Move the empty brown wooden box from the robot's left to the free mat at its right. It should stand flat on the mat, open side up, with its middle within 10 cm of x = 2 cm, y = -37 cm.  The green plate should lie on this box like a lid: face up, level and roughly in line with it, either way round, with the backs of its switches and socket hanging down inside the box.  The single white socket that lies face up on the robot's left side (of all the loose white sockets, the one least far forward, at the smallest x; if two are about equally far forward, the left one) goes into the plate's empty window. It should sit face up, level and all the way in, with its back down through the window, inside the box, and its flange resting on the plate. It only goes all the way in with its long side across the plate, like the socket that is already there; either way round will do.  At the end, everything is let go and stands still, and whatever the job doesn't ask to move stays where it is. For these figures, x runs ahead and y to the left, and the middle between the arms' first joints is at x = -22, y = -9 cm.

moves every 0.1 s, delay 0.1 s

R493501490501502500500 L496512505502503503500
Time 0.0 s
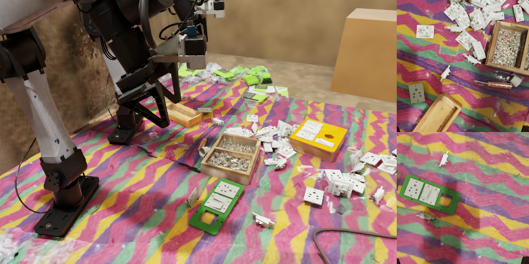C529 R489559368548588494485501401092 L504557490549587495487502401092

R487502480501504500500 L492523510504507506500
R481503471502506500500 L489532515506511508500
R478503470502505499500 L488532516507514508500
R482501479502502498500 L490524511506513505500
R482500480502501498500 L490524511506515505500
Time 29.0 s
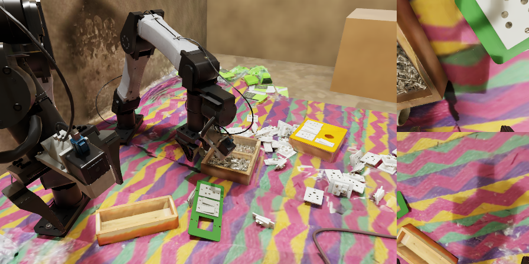C529 R466574326537593491437518425092 L499616420499599511433508426061

R514518525506518507500 L503485523496482496500
R515518526506519508500 L503486524496481496500
R513516523505517507500 L502487523496482497500
R513517523504518507500 L503486523496482496506
R515520523504519508500 L503487524496481496506
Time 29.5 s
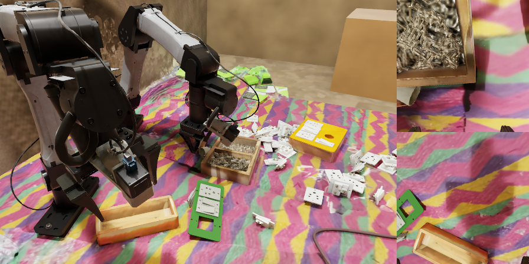C529 R474582337526596496424518437092 L500615430498599511451509413063

R514518522503517508500 L502487522496483496500
R514520522503518508500 L503488523496482496500
R516524522504519509500 L502488524496481496500
R514525520504518509500 L502489522496483497500
R515526520504519510500 L502489523496482497500
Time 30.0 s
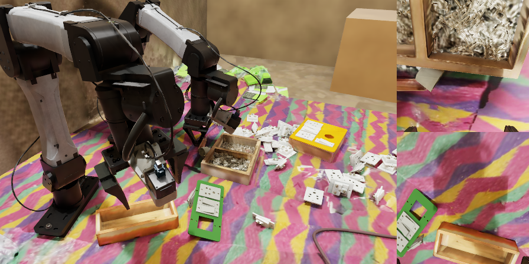C529 R482589348517599498414514451092 L501615440498600509472509404067

R517526522503519510500 L502489524496482496500
R516523520502517509500 L501489522497483496500
R516524521501518510500 L502489522497483496505
R517524522501519510500 L503490524497482496500
R517521519500517509500 L502491523497483497500
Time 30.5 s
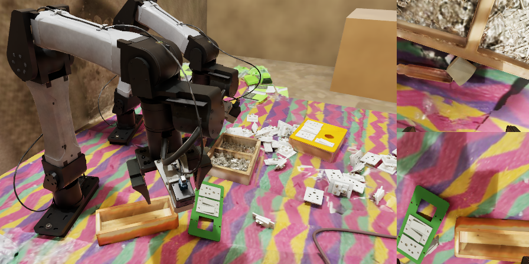C529 R489598358504600502405505468092 L502614450498600508494508400070

R519519519499518508500 L502490524497483496500
R522517520499518507500 L502491524497482496500
R520515519498516507500 L502491522497484496500
R520518520499517508500 L502491523497483496500
R522519522498517508500 L501491524497482497500
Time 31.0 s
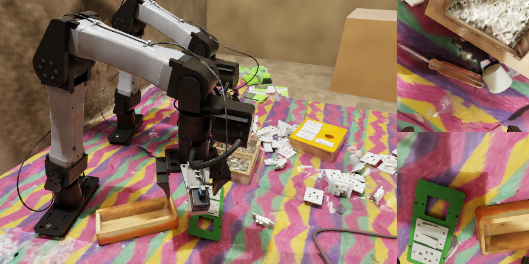C529 R497607368493600505401494485092 L503614460497600507517507402071

R519517520498515507500 L501491522498483497500
R518520521498515508500 L501491522498483496500
R518523522498516508500 L501492524498482497500
R516522520499514507500 L501492522498484496500
R509527518499512506500 L502492525498482496506
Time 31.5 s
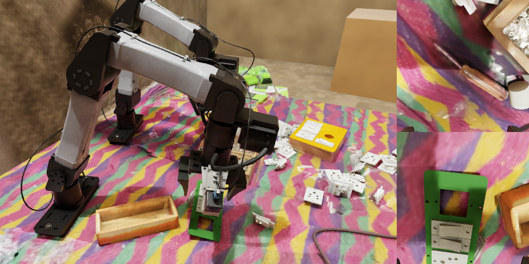C529 R505615377483598506401483501092 L504614470497600505539506408071

R505530513499509503500 L501492529498479496506
R502523509499506502500 L502492534498476496500
R495516507499504504500 L502492534498476496500
R494510505499502504500 L502493533498476496500
R496507504499501503500 L502493533498476496500
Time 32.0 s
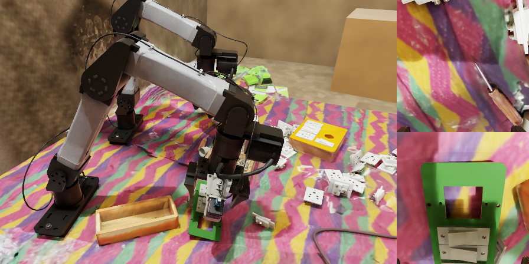C529 R507622380481598508403480510092 L505614484496600504564505423077

R496507504499500503500 L502494534499476497500
R496507503 L502494534499476497500
R496507503 L503495533499475497506
R497504501 L504496533499475497506
R499502499 L506498534499475497500
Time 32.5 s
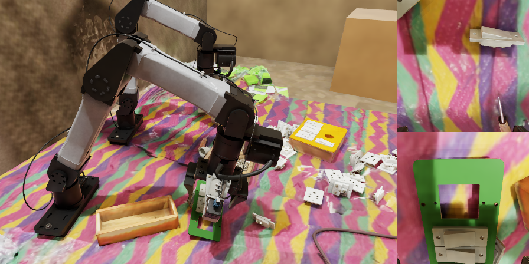C529 R506624381479597508403478511092 L504614500496600502587504451082

L508499535499475497500
L509499535500475496500
L511498535500476496500
L510498533500477496505
L510498530500480497505
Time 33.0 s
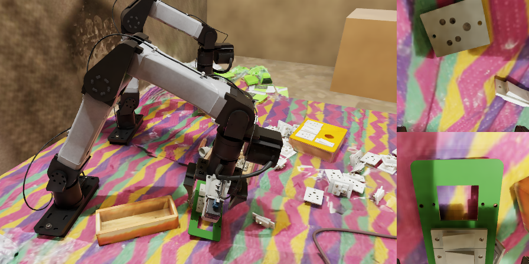C529 R506624381478597507403478511092 L504617513496600500598504479083

L509497524500483497500
L509495516501488496500
L508498512501492496500
L508500509501494496500
L506503508500495498500
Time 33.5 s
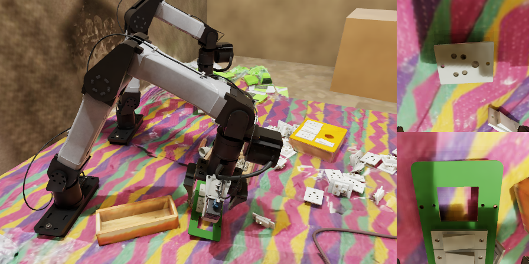C529 R506624381478597507403478511092 L506619520497600499600503496087

L503504507500496498500
L503504507500496499500
L501505506500496499500
L500506505500496500500
L499504504500497499500
